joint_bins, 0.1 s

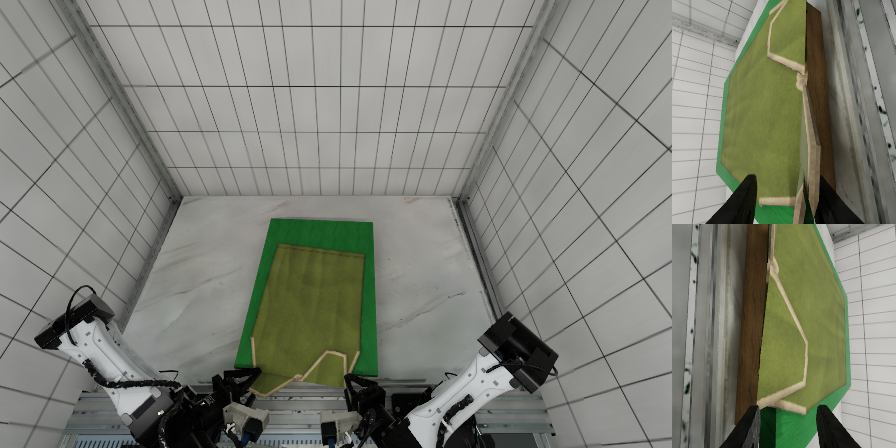R joints 126 67 29 -51 63 17, 35 -95 117, 72 52 -46, 54 0 84, 40. L joints -128 41 17 -48 -64 -2, 48 121 119, 61 -66 -44, -55 4 -84, 40. Camera -108 -66 886, 63 0 -78, 0 -100 0

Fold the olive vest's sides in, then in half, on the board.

128 128 128 128 128 128 111 127 129 128 127 127 126 111
